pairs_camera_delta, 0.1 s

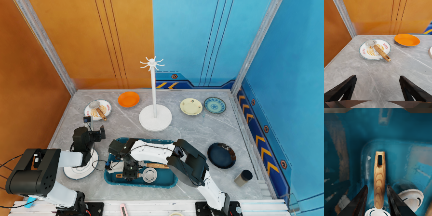R -156 328 820, -17 73 66, -3 -67 74, 40. L -377 108 929, -11 -46 88, 99 -4 11, 92. Camera 868, 0 -64 -77

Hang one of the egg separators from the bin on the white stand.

R: position x=+2 y=+1 z=+5 rotation rx=+0.7 ry=+0.9 rz=+0.3 grip=-1 | L: position x=+0 y=+0 z=+0
